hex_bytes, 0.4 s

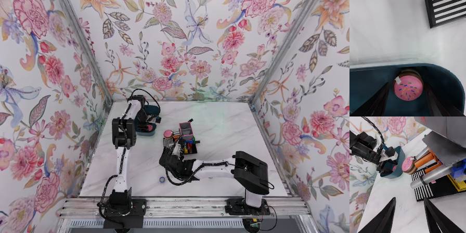R -21 764 385, -26 47 84, 84 55 -5, 55. L -171 844 593, 25 97 -6, -18 -2 -98, 71. Camera 882, 1 77 63, 100 -1 0

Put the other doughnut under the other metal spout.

8008008008008008006AB7EE7FD7FC80C8007FC4BB
